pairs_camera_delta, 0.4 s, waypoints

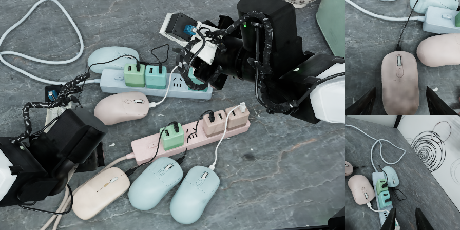R 19 -120 691, -69 -30 66, 41 -91 1, 27. L -181 49 765, -3 -20 98, 99 -11 1, 76. Camera 724, 0 -50 -87

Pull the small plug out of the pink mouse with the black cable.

R: rotation rx=+0.0 ry=+0.0 rz=+0.1 grip=-1 | L: position x=+0 y=+12 z=+17 rotation rx=+0.4 ry=-3.4 rz=-2.4 grip=-1
